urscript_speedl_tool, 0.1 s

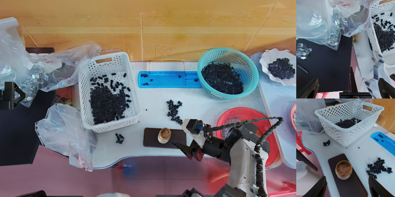R 104 603 179, -77 44 47, 51 -2 86, 70. L -374 431 230, -1 89 45, 100 1 -1, 93. Camera 728, 0 89 46, 100 0 0

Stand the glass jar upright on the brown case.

speedl(in_tool([0.000, 0.000, 0.000, 0.00, 0.00, 0.00]), a=5) # right
rq_move(63) # right
speedl(in_tool([0.000, 0.000, 0.000, 0.00, 0.00, 0.00]), a=5) # left
rq_move(0) # left
